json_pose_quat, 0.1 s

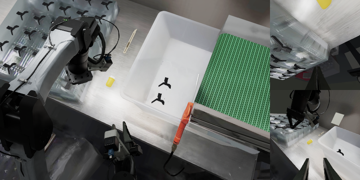R 276 105 136, 85 52 -9, 52 -82 23, 31. L 373 308 113, -15 21 -97, -68 -73 -5, 3. Camera 151 0 781, 36 15 -92, 38 -93 0
{"right": {"position": [0.276, 0.105, 0.136], "rotation": [0.105, -0.682, -0.279, -0.668], "gripper": 0.031}, "left": {"position": [0.373, 0.308, 0.113], "rotation": [0.070, -0.923, 0.362, 0.111], "gripper": 0.003}}

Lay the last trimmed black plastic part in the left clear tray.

{"right": {"position": [0.272, 0.098, 0.122], "rotation": [0.093, -0.691, -0.292, -0.655], "gripper": 0.032}, "left": {"position": [0.378, 0.326, 0.088], "rotation": [0.067, -0.907, 0.390, 0.141], "gripper": 0.000}}
